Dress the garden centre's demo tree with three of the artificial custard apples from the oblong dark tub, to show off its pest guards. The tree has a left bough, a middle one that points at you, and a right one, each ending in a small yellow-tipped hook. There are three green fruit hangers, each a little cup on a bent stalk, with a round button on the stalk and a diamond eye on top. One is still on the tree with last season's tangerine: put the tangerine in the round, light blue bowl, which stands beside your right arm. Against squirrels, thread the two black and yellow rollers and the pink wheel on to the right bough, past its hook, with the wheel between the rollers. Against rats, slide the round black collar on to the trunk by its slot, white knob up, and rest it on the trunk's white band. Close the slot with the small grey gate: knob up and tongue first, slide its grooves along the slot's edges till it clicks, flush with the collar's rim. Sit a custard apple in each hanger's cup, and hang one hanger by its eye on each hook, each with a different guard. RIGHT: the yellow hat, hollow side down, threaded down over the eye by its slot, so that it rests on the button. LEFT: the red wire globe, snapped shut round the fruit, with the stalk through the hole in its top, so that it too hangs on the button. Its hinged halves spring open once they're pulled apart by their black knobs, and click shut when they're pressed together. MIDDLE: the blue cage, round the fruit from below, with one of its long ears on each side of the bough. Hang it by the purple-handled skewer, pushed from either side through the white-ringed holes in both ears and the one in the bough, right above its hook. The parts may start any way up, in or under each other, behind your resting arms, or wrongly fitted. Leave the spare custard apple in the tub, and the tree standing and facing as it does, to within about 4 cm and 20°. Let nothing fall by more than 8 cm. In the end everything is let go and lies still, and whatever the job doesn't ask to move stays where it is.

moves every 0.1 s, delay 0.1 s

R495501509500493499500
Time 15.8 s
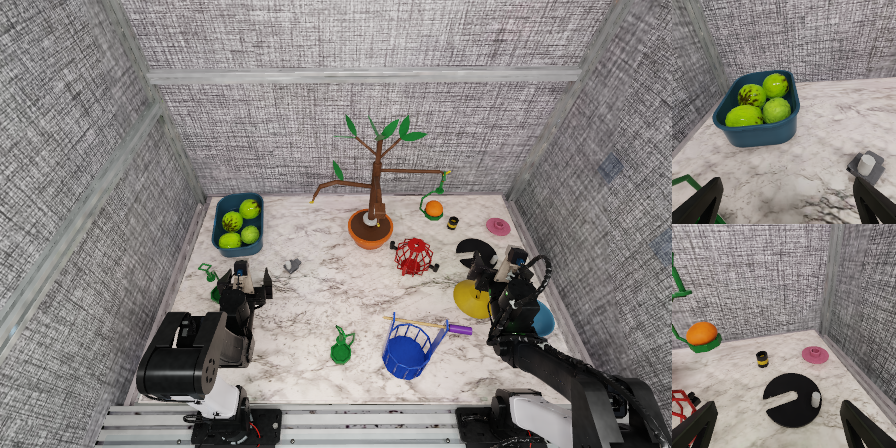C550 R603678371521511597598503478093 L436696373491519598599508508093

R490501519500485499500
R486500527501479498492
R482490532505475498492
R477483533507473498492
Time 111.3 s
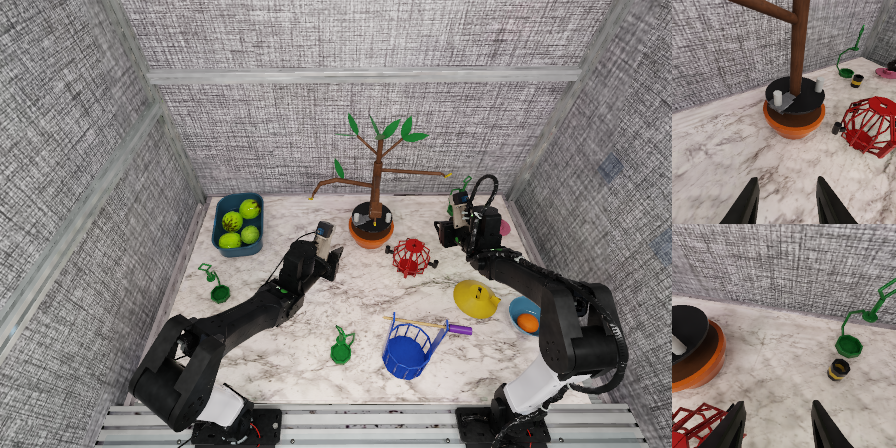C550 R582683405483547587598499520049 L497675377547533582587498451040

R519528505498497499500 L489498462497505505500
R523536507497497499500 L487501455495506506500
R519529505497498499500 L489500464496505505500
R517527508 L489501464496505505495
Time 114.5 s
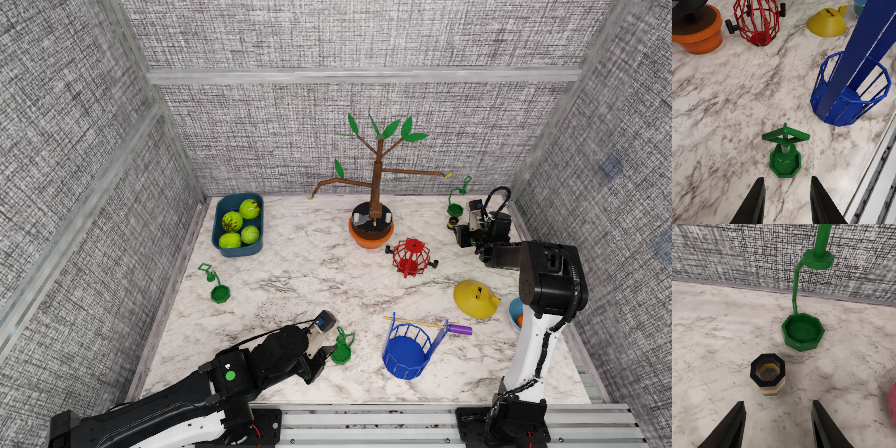C550 R604712424488550586599498516049 L495686318562560550564499423031

R491505499 L499500503
R491505499 L499501502
R491505499 L499501502
R491505499 L499501503
R492505499 L499501503
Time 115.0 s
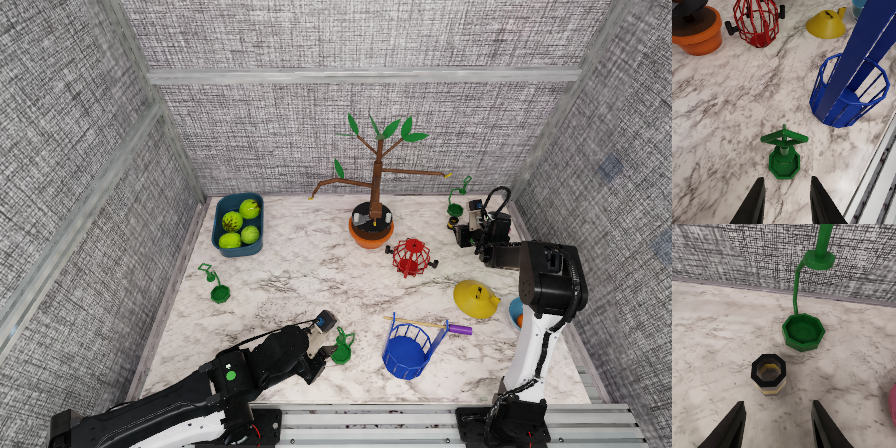C550 R603712424487550586599498516049 L495685318563560550563498423031

R495505499 L498501503
R497504499 L498501503
R499502499 L498501503
L498501503
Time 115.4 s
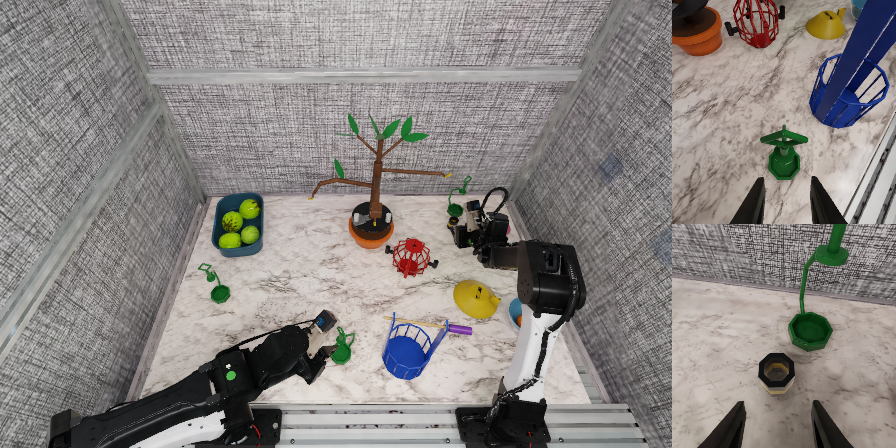C550 R602713424486550585598498518049 L496685318563559550563498423031

L498501503
L499501502
L499499502
hold
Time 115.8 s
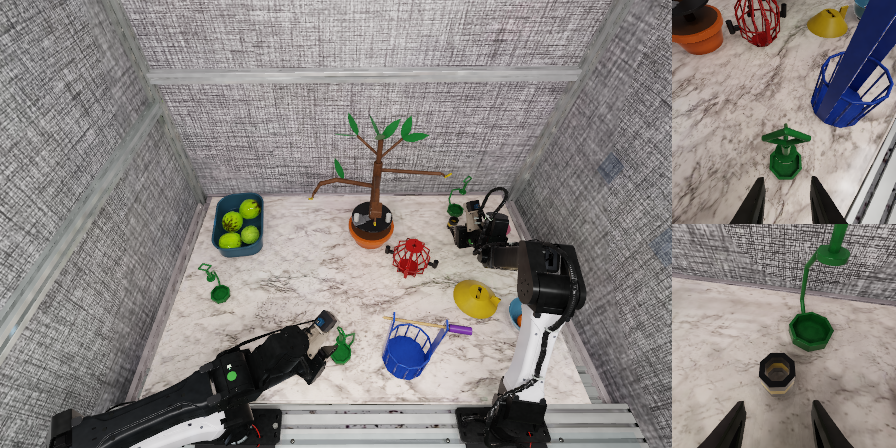C550 R602713424486550585598498518049 L495686318562560551564499423031

hold
hold
R499505506 L505503504
R497508512 L510508508
R497507512 L509507507
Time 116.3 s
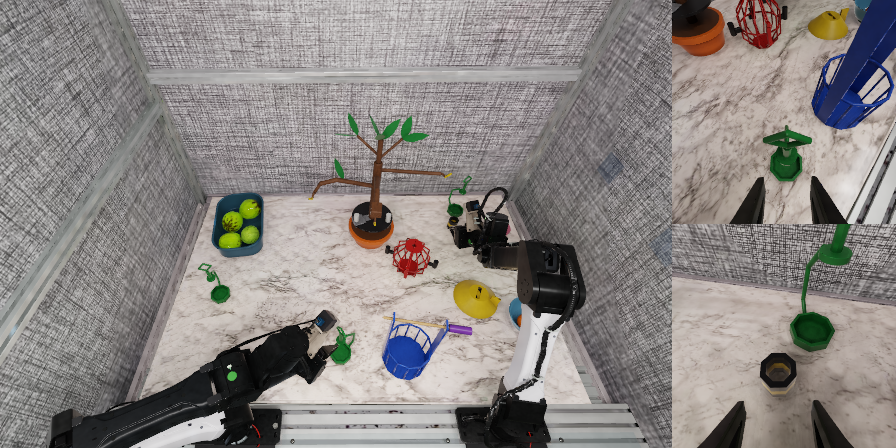C550 R601714425485550585598498518049 L496686319562559552564499423031

R496506513500499500500 L510508507
R497504512 L510505508
R498504514 L510504508
R498505508 L508502506
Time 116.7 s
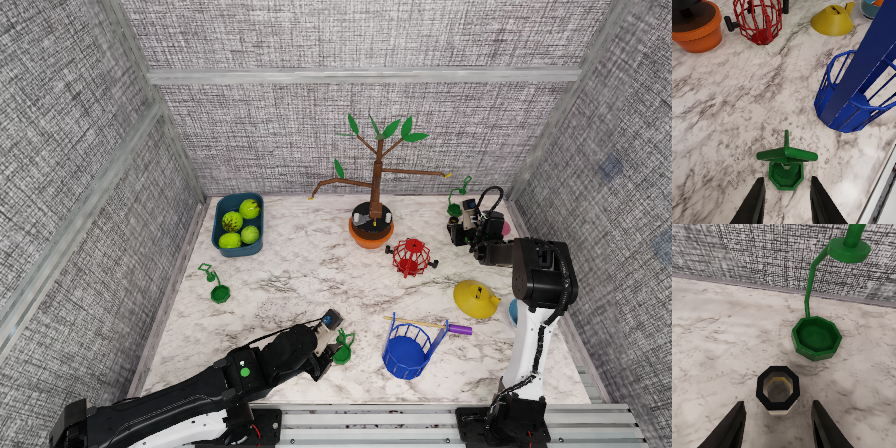C550 R601716430484549585598498519049 L499690321561560552566499424031

R497505506 L508502504
R498505506 L508503503
R498505508499500500500 L508503504
R498506508 L507505504
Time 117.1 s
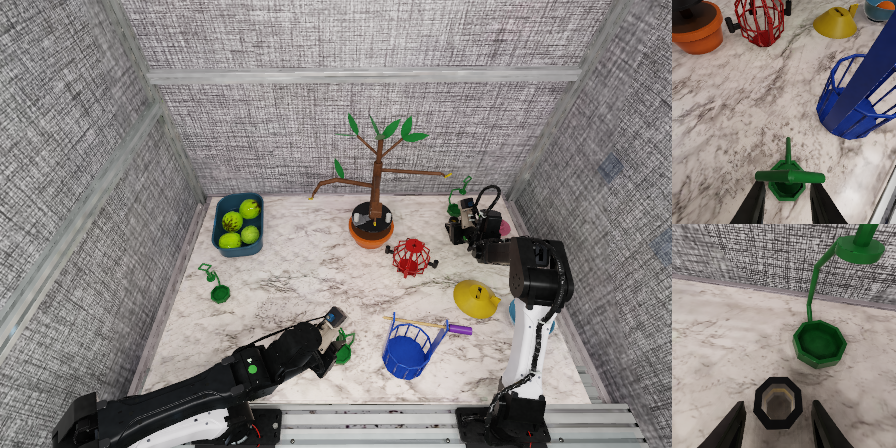C550 R600717432484549586598497520049 L501691323561559553566499425031

R498507508 L507505504
R498506505 L506503502501503500500
R499505502 L505501501501503500500
R499504500 L503500500501503500500
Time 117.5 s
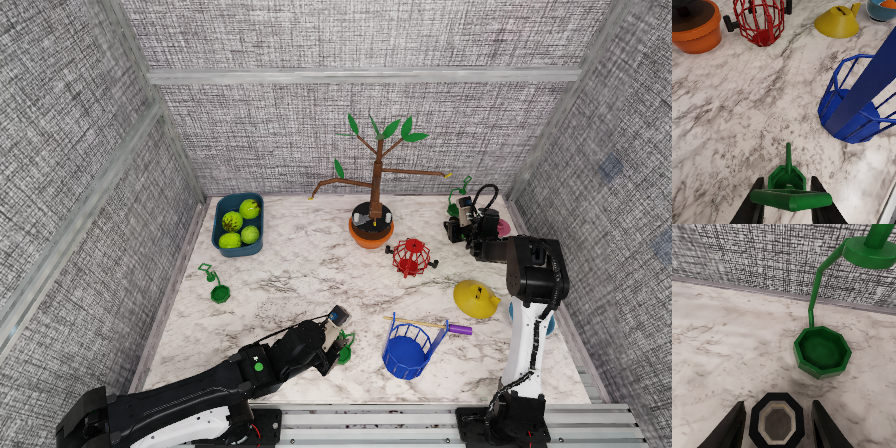C550 R599718434483549586598497521049 L502692324561559553566499425031

R500503500 L502501499
R500503500 L501502499
R500503500 L501502499500503501500
R500503500 L501502499500503501500
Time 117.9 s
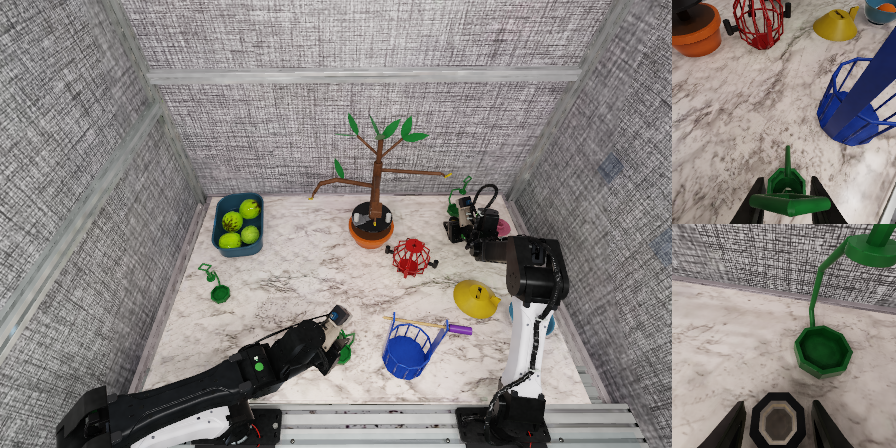C550 R599718434483549586598497521049 L502692324562559553566499425031

R500503500 L501502499
R500503500 L501502498
R500503500 L501502498
R501502499 L501502498
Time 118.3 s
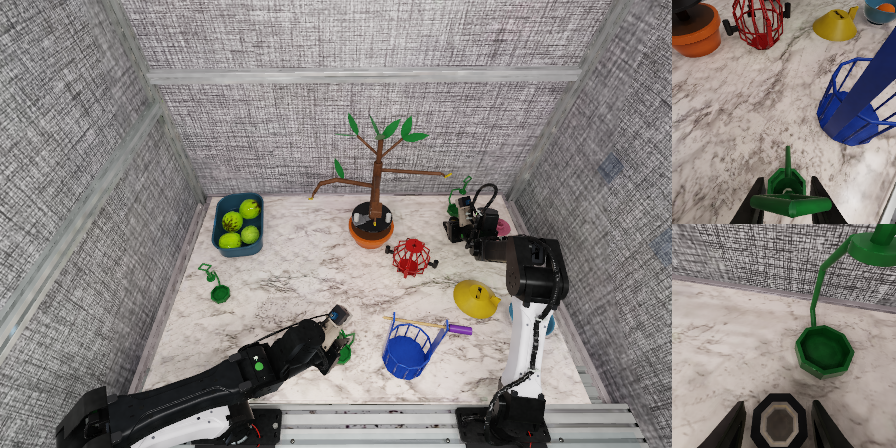C550 R599718434483550585598498521049 L502692324562558553566499424031

L501502498
L501502498
L501502499
hold
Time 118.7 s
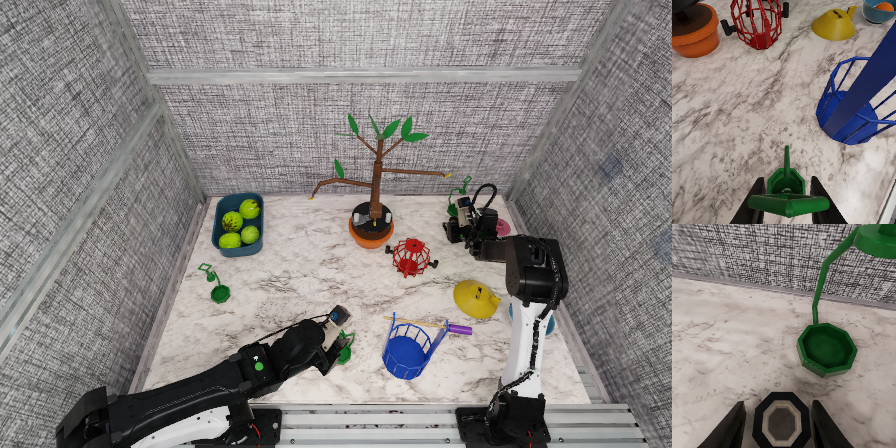C550 R599719434483550585598498521049 L502692324562559552564499423031

hold
hold
R501499500501500500460 L500501500500500501469
R501499500501500500460 L500501500500500501469
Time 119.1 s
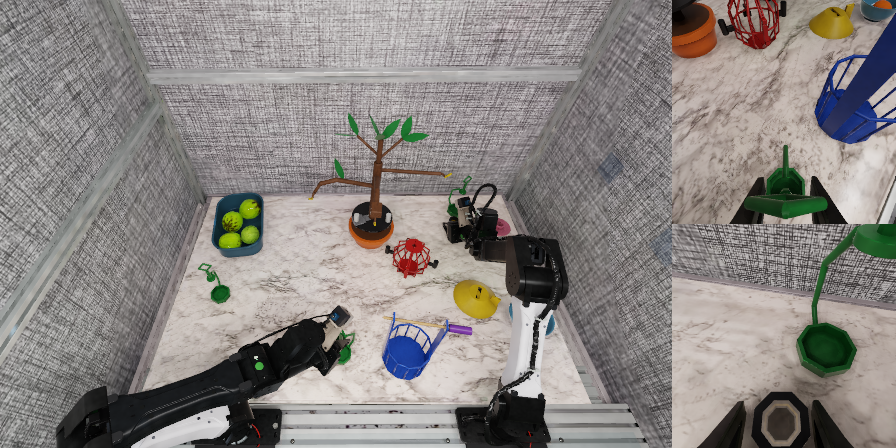C550 R599719434483550585598498521031 L503693324562559551564499423013

R501499500501500500469 L500500500500500500488
R500499500501500500470 L499500500500500500494
R501499500501500500470 L499500500500500500494
L500500500500500500494
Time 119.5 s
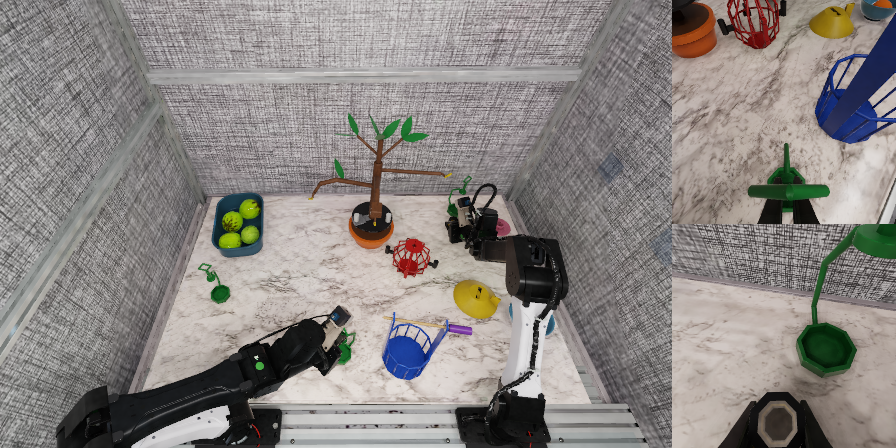C550 R599719434483550585598498521031 L503693324562559551564499423007

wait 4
R500486500 L500486501500499500494
R500473500 L500472503499498500494
R501459497500500505490 L503467515498490501494
R501444495501500510490 L506466528497483500494
R501443497503500510490 L503481526497483501494
R502443495504500515490 L500490531496479502494
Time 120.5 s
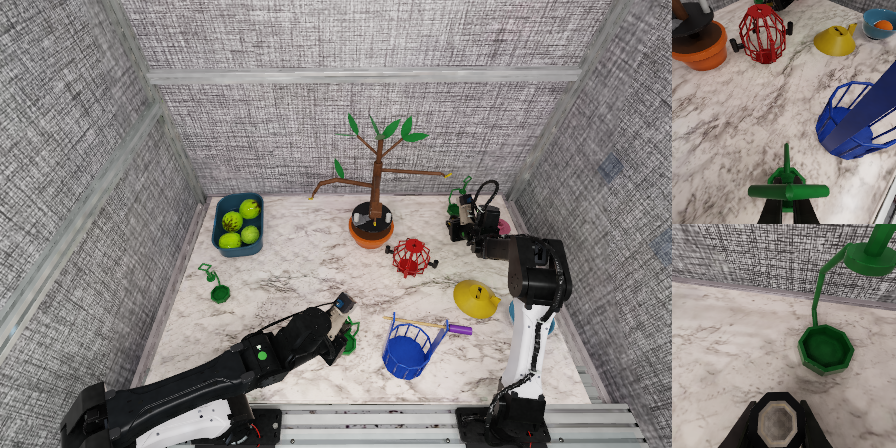C550 R598711433481550584598503520031 L506684329558560555570499428007

R502450492504500521490 L500489534497476501494
R502452488503499526490 L505483544498472499494
R501450486503499528490 L507483548499470498494
R499446487504499529490 L504487549500469498494
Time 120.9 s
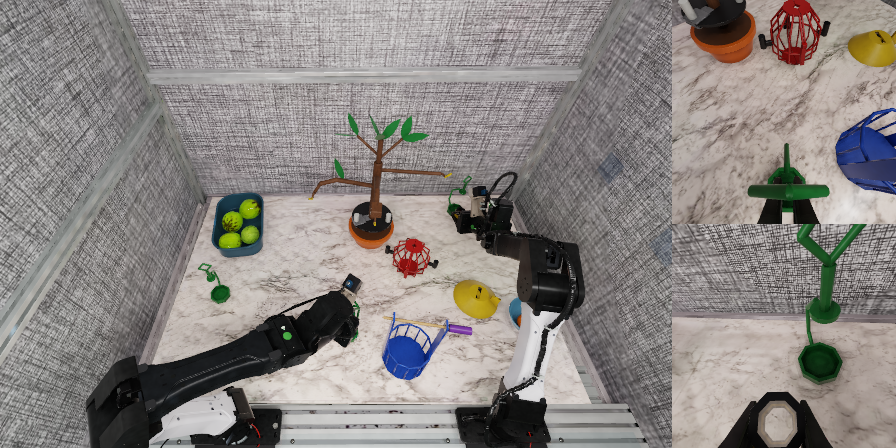C550 R600703431475545586596519518031 L508684338545564562581499442007

R497442488505499529490 L503489549501469498494
R496441487506498529490 L502492549503468498494
R497441487507498529490 L502494549504468498494
R498452490506498521490 L498495534504476499494
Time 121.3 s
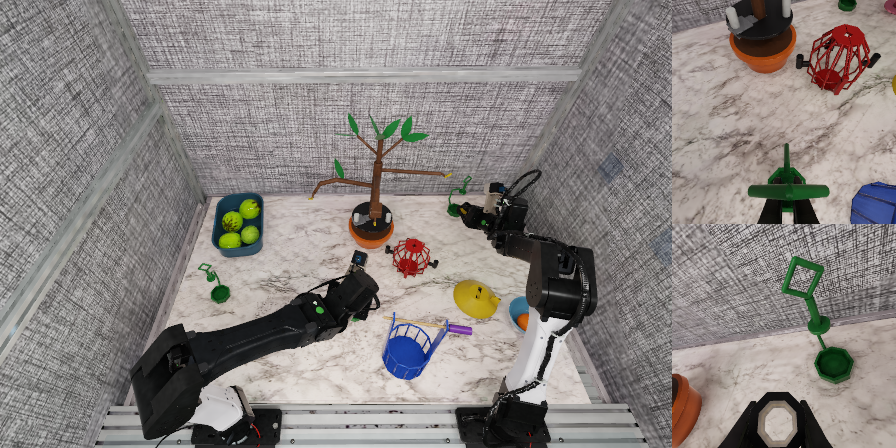C550 R601692428464534587586548517031 L513683355525564573595499469007

R498452490506498521490 L497499532505477499494
R498449488506498523490 L497502534505476499494
R499444486506499526490 L499510530505480499494
R500439485507499527490 L496518520504485499494
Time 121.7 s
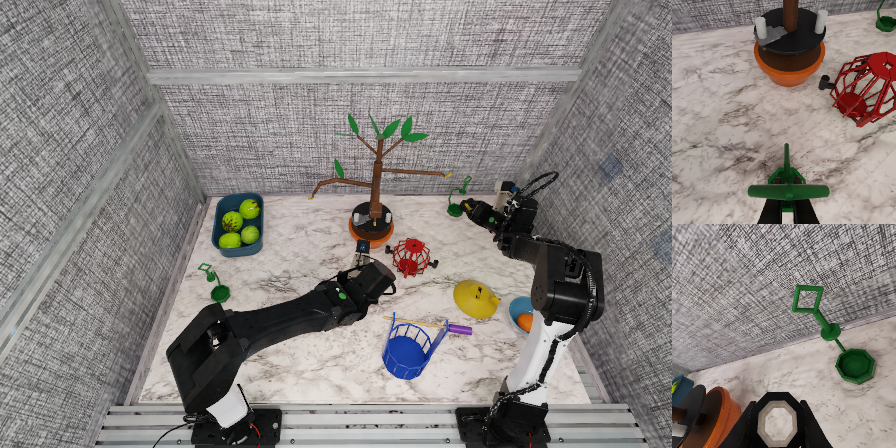C550 R601685425459525588573566516031 L515687364511562578599499487007

R501437485508500527490 L493511509504490499494
R500437484508499528490 L494502506504493498494
R500439484508499528490 L495498505503494499494
R501439484508499528490 L494499504502495500494
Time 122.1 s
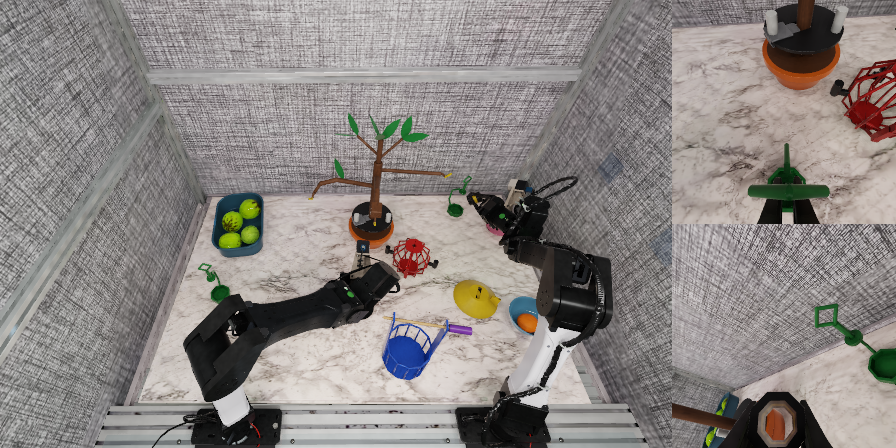C550 R601675423456512589556581517031 L515690366508561579600498491007

R502439483508500528490 L494500503502495501494
R502438483508500528490 L494500503501495501494
R502437482508500527490 L494500502501496501494
R503437482508500527490 L494501502501496501494
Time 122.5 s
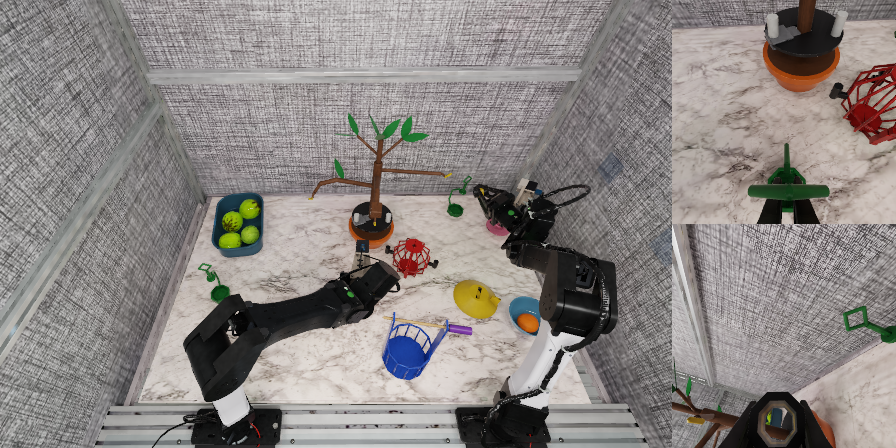C550 R601663420456495590528594519031 L515690366508560580600497492007

R492444484508501524490 L494500502501496501494
R482451487507502521490 L494501502501496501494
R484462491506502514490 L494501502501496502494
R478470494505501509490 L494500502501496501494
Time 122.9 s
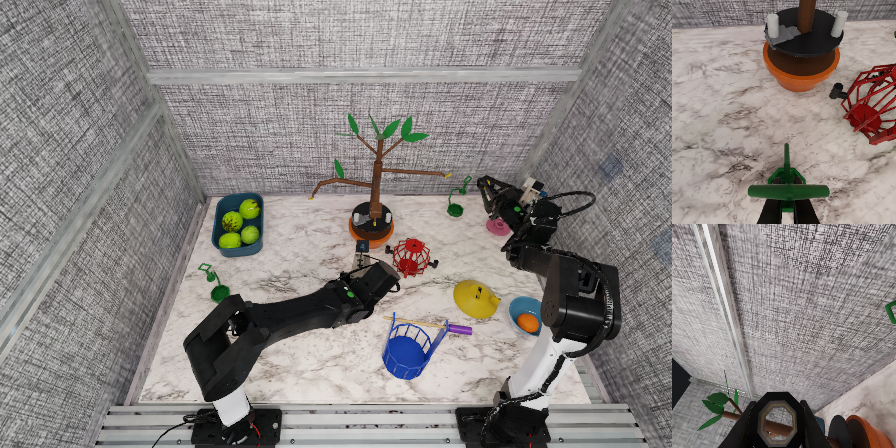C550 R598653417458484589508597521031 L515689366508560580600497492007

R482475496505502504490 L494501502501496501494
R483479496505503502490 L494501502501496502494
R484480495505502501490 L494500502501496501494
R487480494505502500490 L494501502501496501494
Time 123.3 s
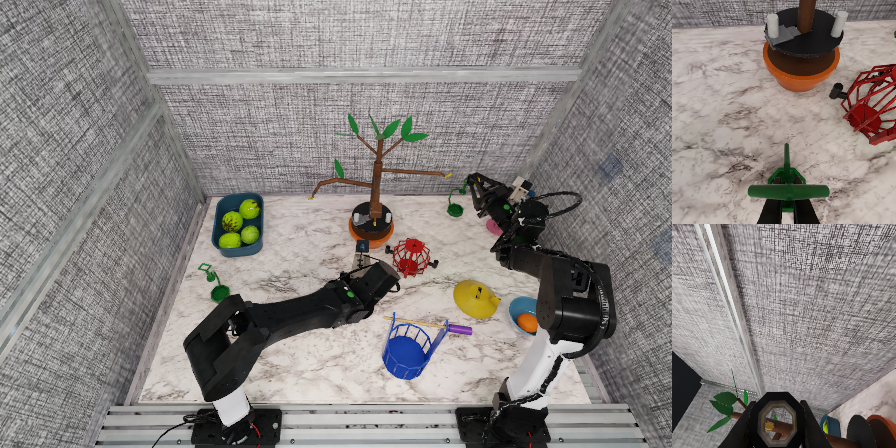C550 R592652418459482589504598521031 L515689366508560580600497492007

R490479494505502500490 L494501502501496501494
R491479494505502499490 L494501502501496502494
R490479494505502499490 L494501502501496502494
R490479494505502499490 L494501502501496502494
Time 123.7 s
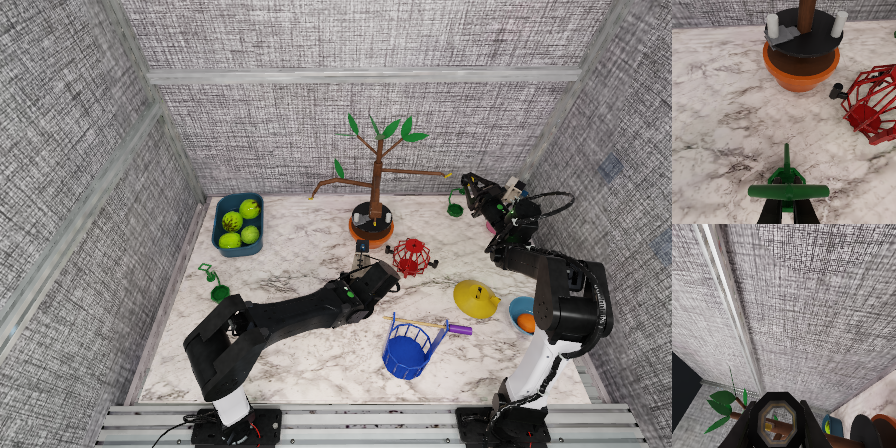C550 R589652418459482589503598521031 L515689366508560580600497492007

R490480494505502499490 L494501502501496502494
R493480494505502498490 L494501502501496502494
R496481494505502498490 L495501502501496501494
R499481493505502498490 L496500501
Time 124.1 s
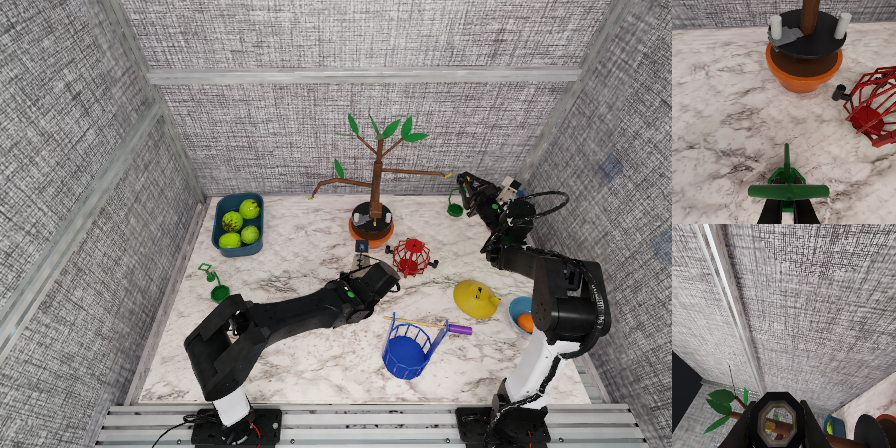C550 R586652419459481589502598522031 L514690367506559580600498494007

R499481493505502498490 L497500500
R499481493505502498490 L498499500
R499481493505502498490
R499481493505502498490
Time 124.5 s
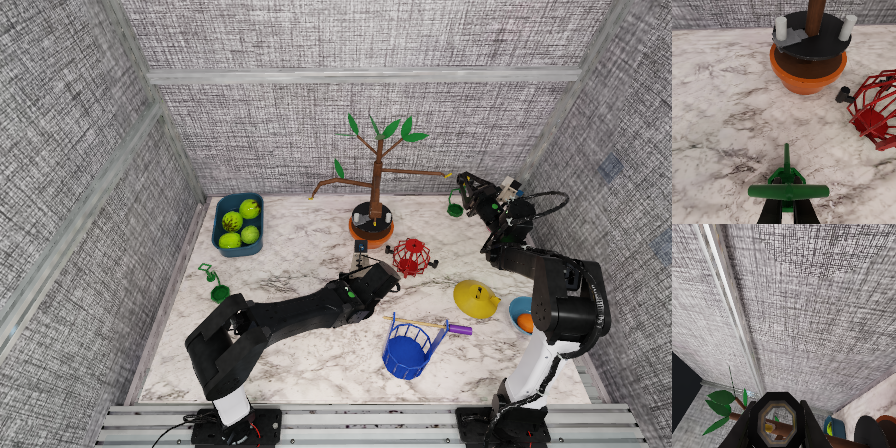C550 R586652419460481590503598521031 L513690367505559581600498495007

R498481493505501498490
R498481493505501498490
R498481493505501498490
R498481493505501498490
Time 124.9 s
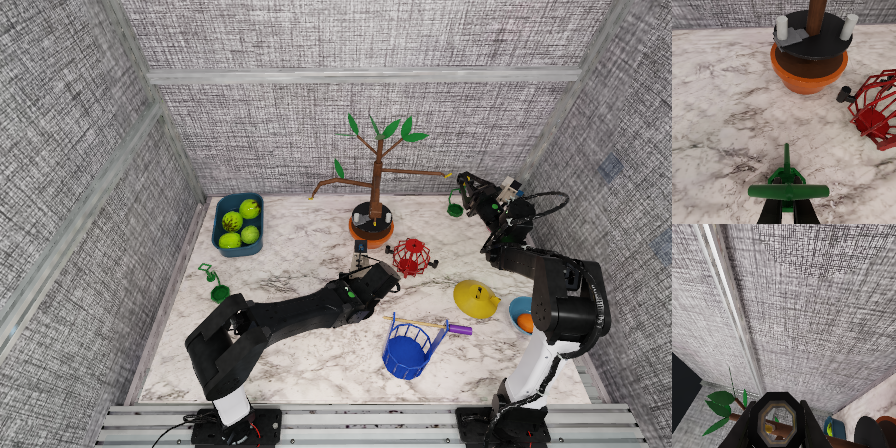C550 R587652419460481590502598521031 L513690367505559581600498496007

R498481493505501498490
R498481493505501498490
R498482493504501498490
R499488495503501499490 L501498501
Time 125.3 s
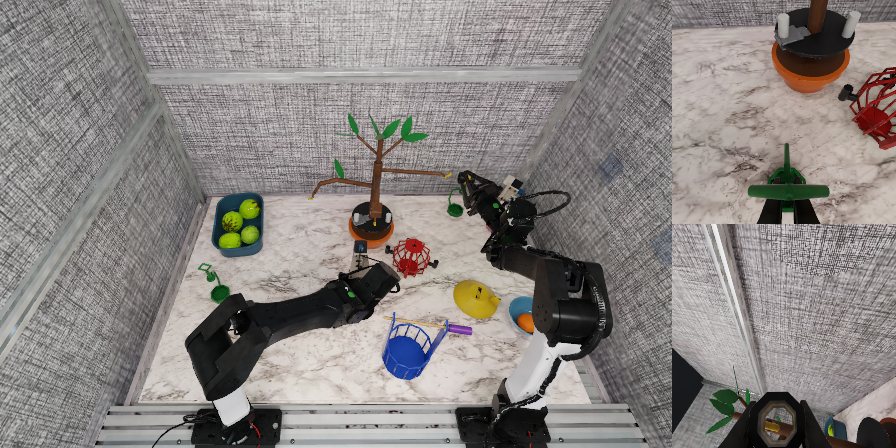C550 R586648418460479589504597525031 L513690366504559580600499496007

R499496498 L501498501
R500503501 L501498501
R500505501 L501498501
R500504501 L501498501
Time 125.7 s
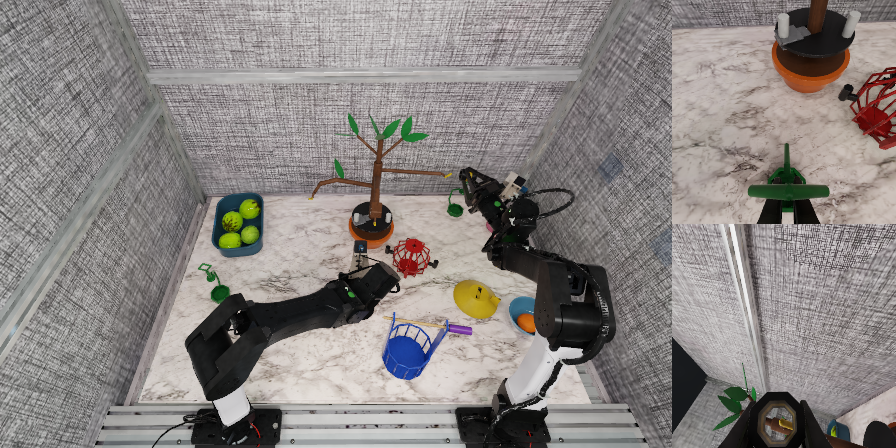C550 R586647417461478589504596526031 L513690367504559581600499496007

R500504501 L501498501
R500504501 L501498501
R500504501
R500503501
R500503501
R500503501
R500503501
R497503502 L501503499501500501494
R494503502 L501506498502500501494
R492503502 L501509497503499501494
R492504503 L501509496
R493504503 L499511496
R493504503 L499510495
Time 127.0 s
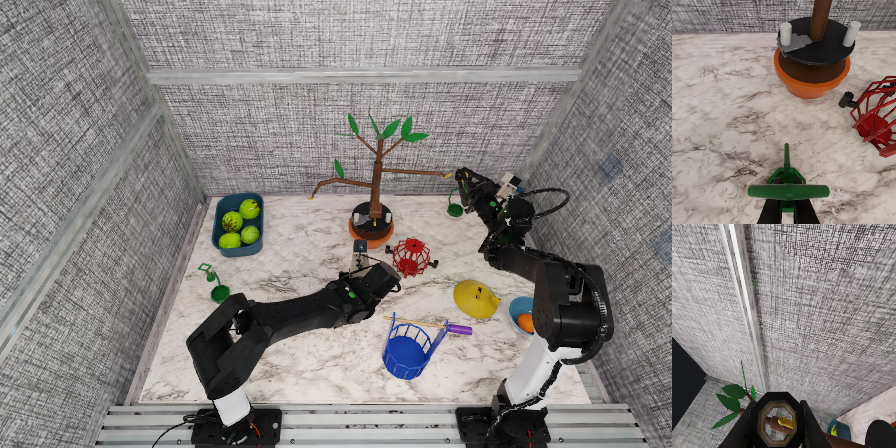C550 R583647417460477589504596526031 L513689368503557582600498498007

R495504503 L499510495
R498504503 L499510494
R501504503 L499511494
R502505503 L499511494
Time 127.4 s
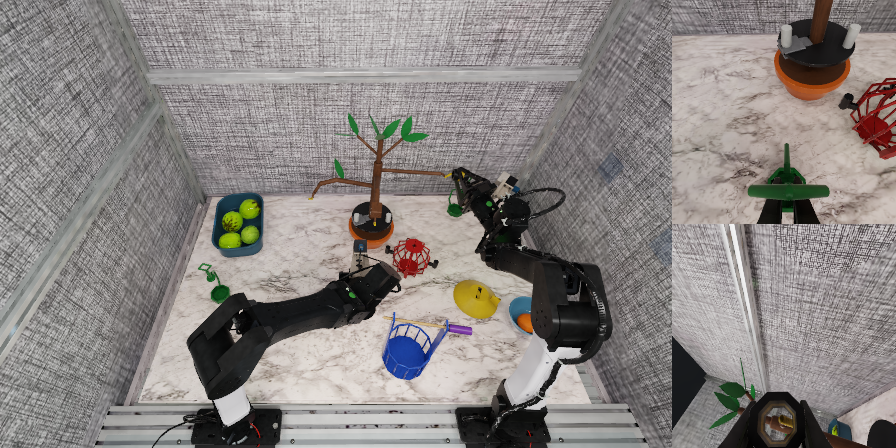C550 R581647417460477589504596527031 L513689368503556583600498498007

R502505503 L499511494
R502505503 L499511494
R502504503 L499511494
R502504503 L499509495
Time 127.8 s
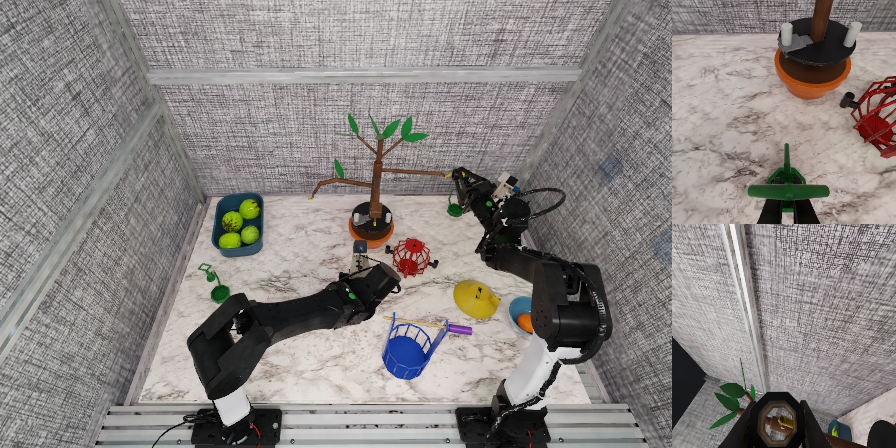C550 R581646417461477589504596527031 L513690367502557582600499498007

R501504502 L500506497
R501505503 L500506497
R502504502 L500506496
R502504502 L500506496
R501504502 L500506497
R501504502 L500506497
R501504502 L500506497
R501505503 L500506497
R501505502 L500506497
R501505502 L500506497
R501504502 L500504497
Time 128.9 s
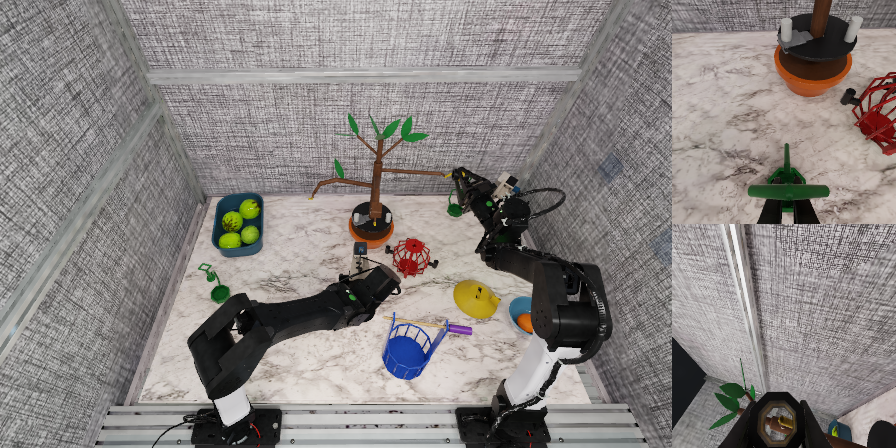C550 R581646417461477589504596527031 L513691367502557582600500497007

R501504502 L500502499
R501505502
R501504502
R501504502
R501504502
R501504502
R501504502
R501504502 L499500500500500500534
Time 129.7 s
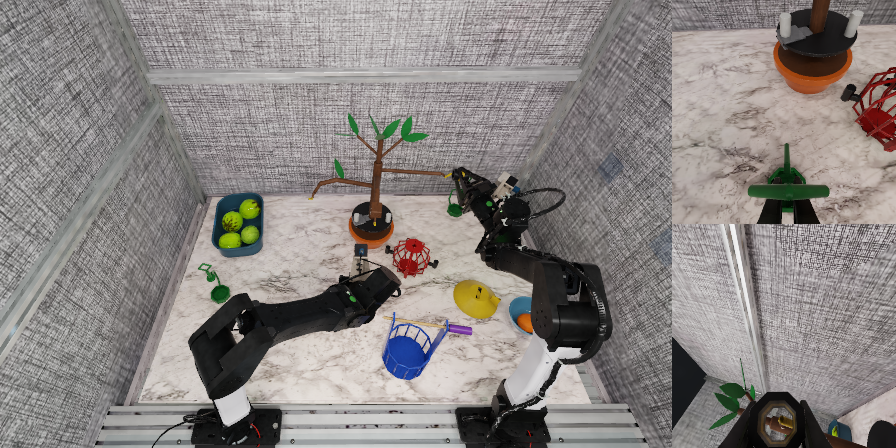C550 R581646417461477589504596527031 L513692366502557582600500497007

R501504502 L499500500500500500534
R501504502 L499500500500500500524
R501504502
R501503502
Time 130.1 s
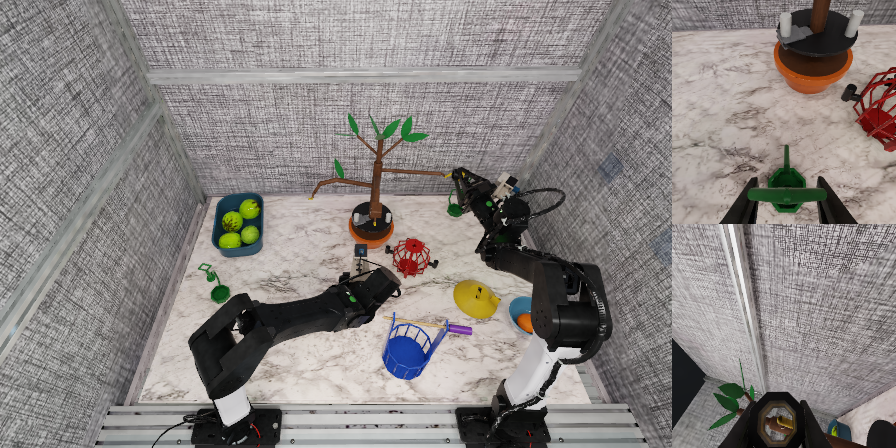C550 R581647417461478589504596526031 L513692366502557582600500497040

R501502502
R501502502
R501502502
R501502502
R501502502
R501501501
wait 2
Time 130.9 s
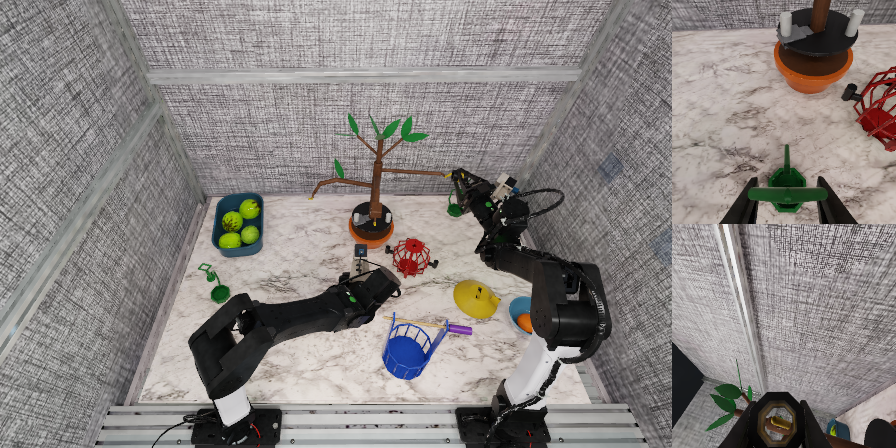C550 R581648418461478589504597525031 L513692366502557582600500497040

R500498500
hold
hold
R501498500
hold
R500498500
hold
R500498500
hold
hold
R499498500
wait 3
R500498500
hold
R500498500
hold
R497499501
R494499501
R492500502
R492500501
R490500501
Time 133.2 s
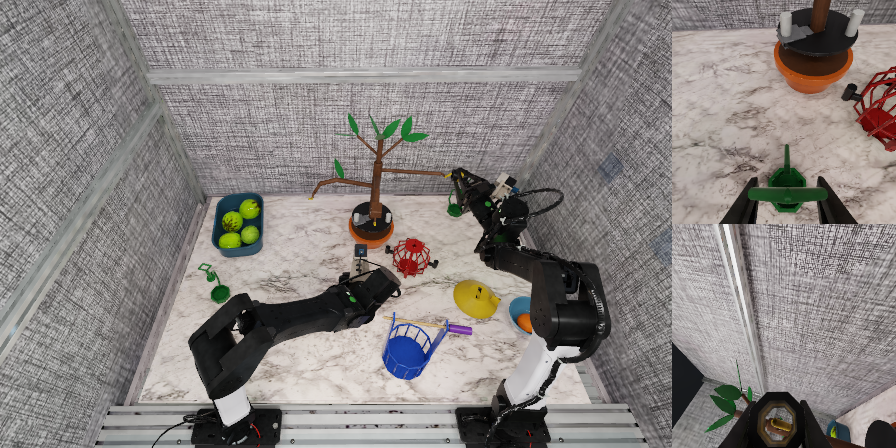C550 R580648418461478589504597525031 L513692366502557582600500497040

R490500501
R489500501
R491500501
R491501501
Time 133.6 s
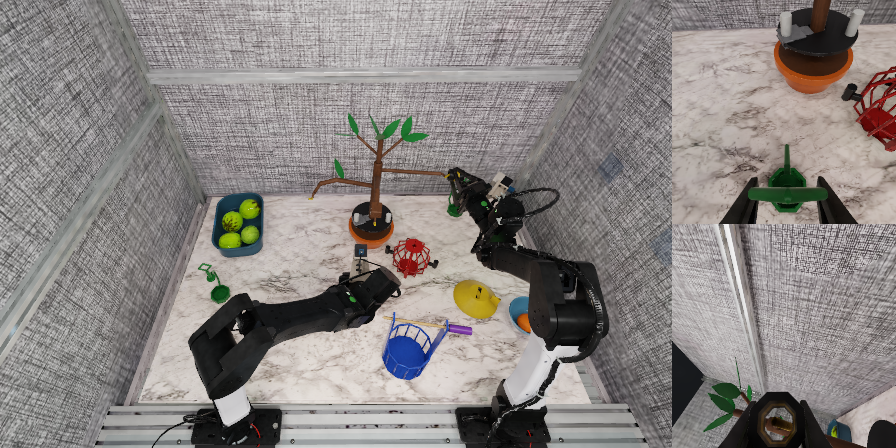C550 R578648418461478589504597526031 L513692366502557582600500497040

R491501502
R489501502
R489501501
R488500501
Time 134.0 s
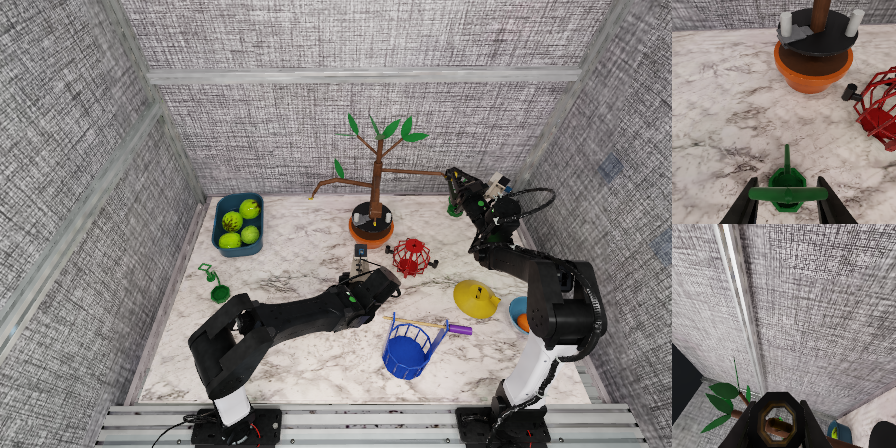C550 R576648419461478589504597526031 L513692366502557582600500497040

R489501501
R489501501
R491501501
R490501501
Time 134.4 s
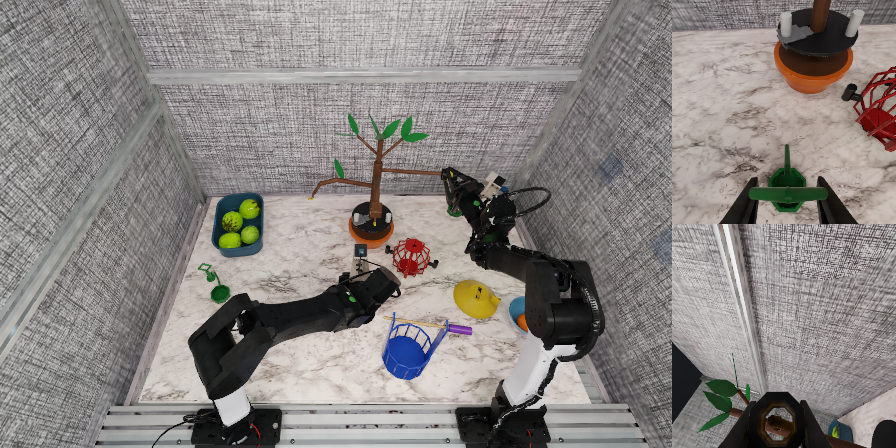C550 R574648419461478589504596526031 L513692366502557582600500497040

R490501501
R488501501
R490501501
R490501501
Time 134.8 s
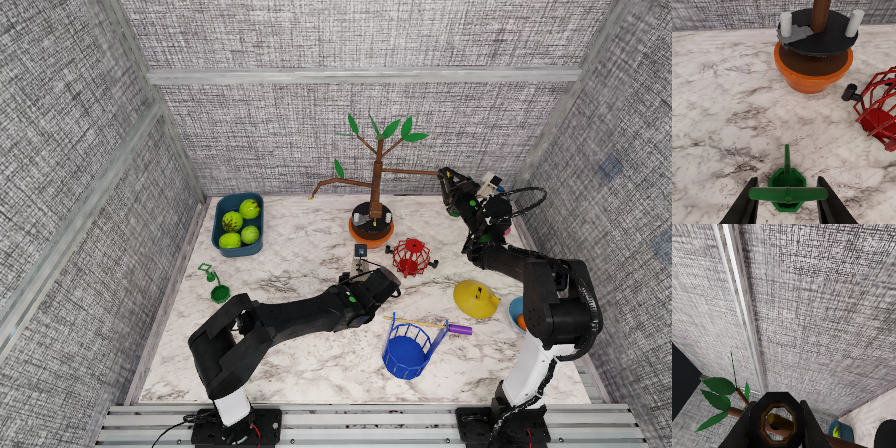C550 R571648419461478589504596526031 L513692366502557582600500497040

R490501501
R488501501
R490501501
R490501501
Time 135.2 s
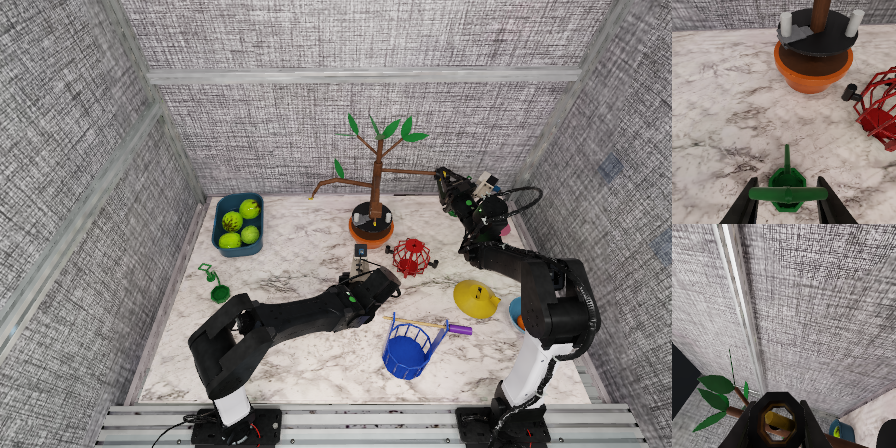C550 R569648419461478589504596526031 L513692366502557582600500497040

R490500501
R488501501
R490501501
R490501501
